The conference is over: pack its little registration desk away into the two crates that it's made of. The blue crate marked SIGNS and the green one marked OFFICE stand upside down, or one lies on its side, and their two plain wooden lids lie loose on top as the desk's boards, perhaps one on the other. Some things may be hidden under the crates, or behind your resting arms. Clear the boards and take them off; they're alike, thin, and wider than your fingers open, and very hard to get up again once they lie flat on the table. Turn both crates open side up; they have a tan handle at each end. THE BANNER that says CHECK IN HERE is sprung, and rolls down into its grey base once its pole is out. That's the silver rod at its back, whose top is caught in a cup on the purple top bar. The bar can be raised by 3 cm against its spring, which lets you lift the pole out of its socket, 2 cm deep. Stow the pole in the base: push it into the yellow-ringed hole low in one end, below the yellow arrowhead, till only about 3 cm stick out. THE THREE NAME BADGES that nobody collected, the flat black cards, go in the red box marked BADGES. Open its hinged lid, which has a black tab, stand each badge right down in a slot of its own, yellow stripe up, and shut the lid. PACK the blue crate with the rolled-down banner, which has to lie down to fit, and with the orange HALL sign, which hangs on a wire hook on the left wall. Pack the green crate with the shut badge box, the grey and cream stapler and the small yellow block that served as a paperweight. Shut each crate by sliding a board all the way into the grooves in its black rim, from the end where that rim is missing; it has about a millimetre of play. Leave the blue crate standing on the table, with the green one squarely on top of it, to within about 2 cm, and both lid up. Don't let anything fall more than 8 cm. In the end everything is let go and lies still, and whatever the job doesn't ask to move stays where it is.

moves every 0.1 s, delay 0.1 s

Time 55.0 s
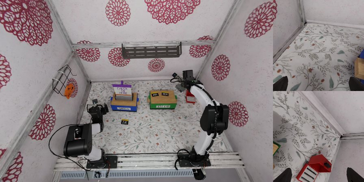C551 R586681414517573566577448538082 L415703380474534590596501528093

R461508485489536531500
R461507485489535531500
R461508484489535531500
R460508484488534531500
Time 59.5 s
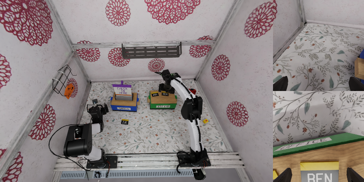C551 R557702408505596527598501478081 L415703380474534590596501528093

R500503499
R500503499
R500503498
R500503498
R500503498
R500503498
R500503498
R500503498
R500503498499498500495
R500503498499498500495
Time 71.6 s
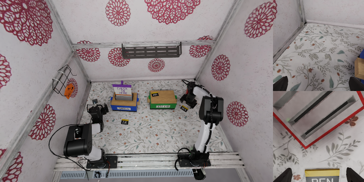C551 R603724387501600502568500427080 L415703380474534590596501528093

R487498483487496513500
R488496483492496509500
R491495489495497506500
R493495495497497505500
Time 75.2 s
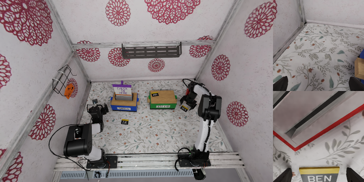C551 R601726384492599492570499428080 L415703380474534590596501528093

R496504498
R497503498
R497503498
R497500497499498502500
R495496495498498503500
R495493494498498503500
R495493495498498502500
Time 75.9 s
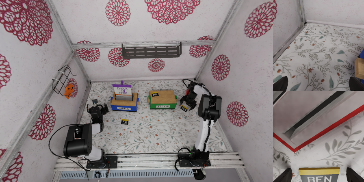C551 R601726383492599491570499428080 L415703380474534590596501528093

R495494496499498502500
R496494497
R496494498
R497494498
R496494498
R497494498
R497494498
R497494498
R497494498
R497494498
R496494498
R497494498
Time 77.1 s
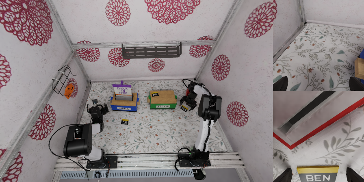C551 R601726383492599490570499429080 L415703380474534590596501528093

R498495499
R498495499
R498495500
R498495500
R498495500
R498495500
R498495500
R499495500
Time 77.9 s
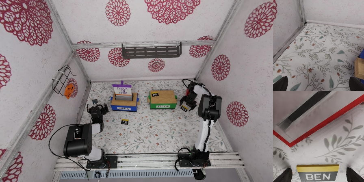C551 R601726382491599489571499429080 L415703380474534590596501528093

R499495500
R499495501
R500495501
R500495501
R500495501
R500498502
R500500502
R500503502
R500505502
R500505502
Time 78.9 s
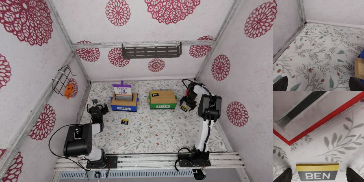C551 R600726382490599489571499429080 L415703380474534590596501528093

R500504501
R500504501
R500504501
R500504501
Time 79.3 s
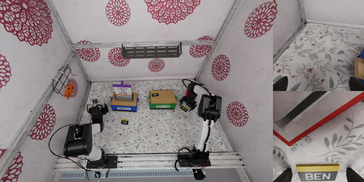C551 R600726382491599489571499429080 L415703380474534590596501528093

R500504501
R500504501
R500504501
R500504501
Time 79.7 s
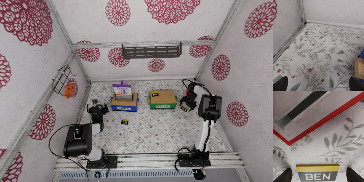C551 R600726382491599490571500429080 L415703380474534590596501528093

R500504501
R500503501500500500495
R500503501499500500495
R500503500499500500490
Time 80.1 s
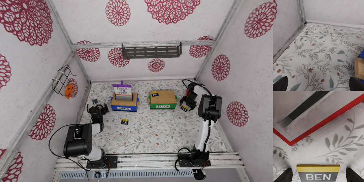C551 R600726382491599491571500430076 L415703380474534590596501528093

R500503500499500500490
R500503500499500500490
R500503500499500500490
R499503500499500500490
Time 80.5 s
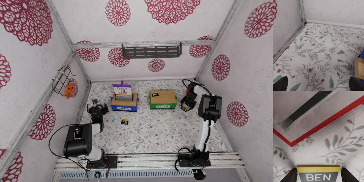C551 R600726382491599491571500430062 L415703380474534590596501528093

R499503500499501500490
R499503499499501501490
R499503499499500501490
R499503499499500501495
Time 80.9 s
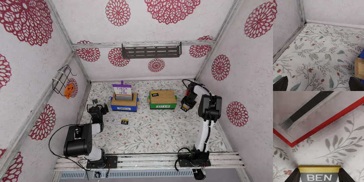C551 R601726382491599491571500430057 L415703380474534590596501528093

R499503499499500501495
R499492499499501501495
R499481499499501501505
R499470499
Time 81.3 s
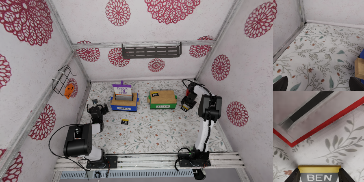C551 R600726382491599491571500430057 L415703380474534590596501528093

R499460499
R500450498501500500500
R499443494503500499500
R500432493508500498500
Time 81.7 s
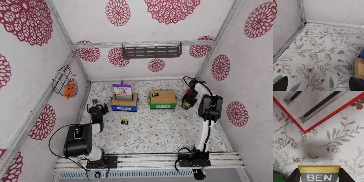C551 R600717384491599492571501430057 L415703380474534590596501528093

R500422494513500498500
R504427500520499495500
R507438505524497492500
R513460511528495488500
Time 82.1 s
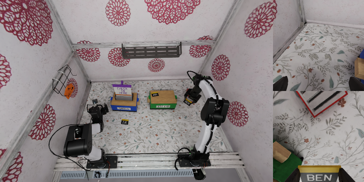C551 R600697384494599509572511431057 L415703380474534590596501528093

R518477519532494485500
R523486528535493482500
R527484537540493480500
R529477545544493478500
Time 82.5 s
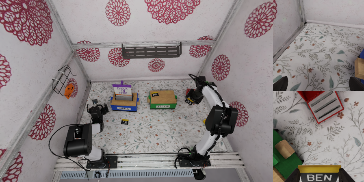C551 R603698384503595533578518441057 L415703380474534590596501528093

R530471547547493477500
R531466548548493477500
R531462548549493477500
R530457548550493477500
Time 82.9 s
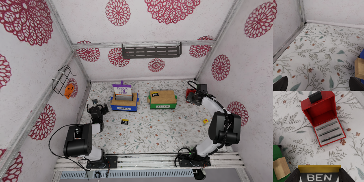C551 R609702391513577563586523455057 L415703380474534590596501528093

R528453547551492476500
R525452545550492477500
R523456543549491478500
R516480533539493483500
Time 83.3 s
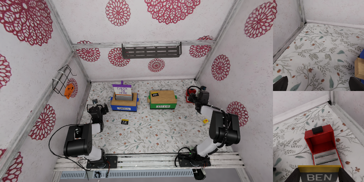C551 R616701400519546587593521469057 L415703380474534590596501528093

R510499524530495487500
R504491516523497491500
R503477513518498493500
R503464511516499494500
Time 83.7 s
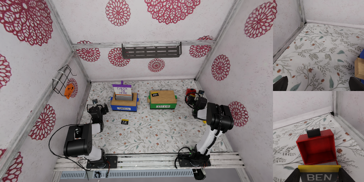C551 R618710403518531593595518476057 L415703380474534590596501528093

R504466509513499495500
R504474507510500497500
R503478506508500497500
R503480506507500498500
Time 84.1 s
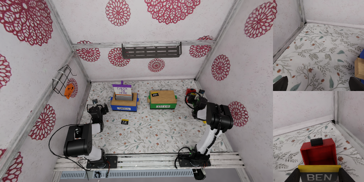C551 R619706404518525595596517477057 L415703380474534590596501528093

R503481505507500498500
R504482505507500498500
R503482505506500498500
R503483505506500498500
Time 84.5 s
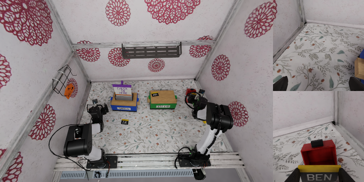C551 R619705405518524595596517477057 L415703380474534590596501528093

R502483505506500498500
R503484505506500498500
R503484505506500498500
R503484505506500499500
R503484505505500499500
R503484505505500499500
R503484505505500499500
R503484505505500499500
R503484505505500499500
R502485505505500499500
R502485505505500499500
R502487504505500499500
R502489503504500499500
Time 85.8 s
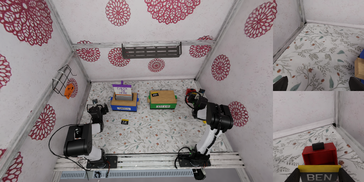C551 R618704405518522596596517478057 L415703380474534590596501528093

R502490502503501499500
R502491502503501499500
R502491502503501499500
R503501505502499500500
R505520510500496501500
R506531512499494502500
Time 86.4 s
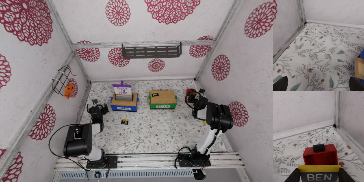C551 R619703406516520596596517480057 L415703380474534590596501528093

R504529508498495502500
R500516503499496501500
R498499503502498499500
R499496503503499499500
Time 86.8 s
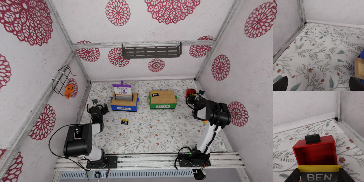C551 R620711408513524596597519482057 L415703380474534590596501528093

R499498503
R500499502
hold
hold
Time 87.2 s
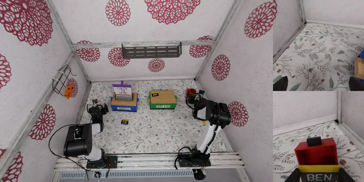C551 R620710408513523597597519483057 L415703380474534590596501528093

R500502501
R500502502
R500503501
R501503501
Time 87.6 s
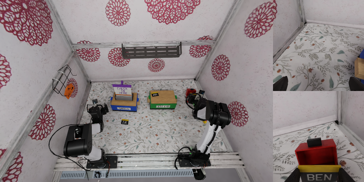C551 R620710408513522597597519483057 L415703380474534590596501528093

R501503501
R500503501
R500503501
R500503501
R500503501
R500503501
R500503501
R500503501
R500503501
R500503501
R501502501
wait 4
R498503501
R497504501498500500500
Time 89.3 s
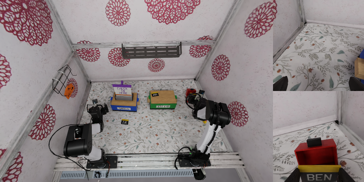C551 R620711408513522597597519483057 L415703380474534590596501528093

R498503500
R498501500
R498502500
R498502500
R498502500
R498502500
R498501500
R498501500
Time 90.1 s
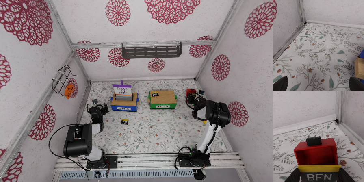C551 R620711408512523597597519483057 L415703380474534590596501528093

hold
hold
R499498501
R499498501
R499498501
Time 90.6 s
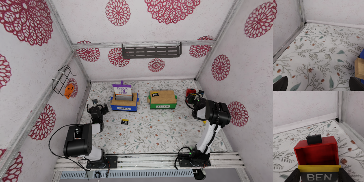C551 R620712408512524596597519483057 L415703380474534590596501528093

R499498500
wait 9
R500498500
R500498500
R500501499
R501503499499500500500
R501505498498500500500
R501508498497501500500
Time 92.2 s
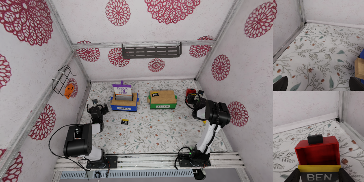C551 R620712408512524596597519483057 L415703380474534590596501528093

R501507498497501500500
R501505498
R501504499
R501504499
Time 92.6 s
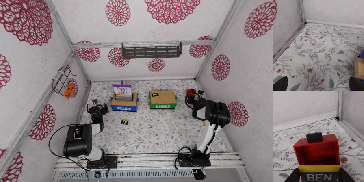C551 R620713408512526596597518483057 L415703380474534590596501528093

R501504499
R501504499
R501504499
R501504499
R501503499
R500502499
hold
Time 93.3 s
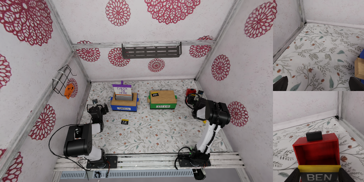C551 R620714408513527596597518482057 L415703380474534590596501528093

hold
R500501500499500498500
R500501500499500495500
R501500500499501492500
R501499501499501491500
R501499501499501493500
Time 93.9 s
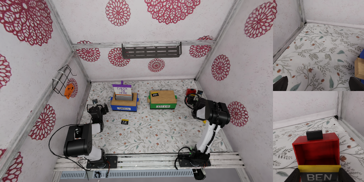C551 R620714408515527595597513481057 L415703380474534590596501528093

R501498500500500495500
R501498500501500497500
R501497500
R501499500500500498500
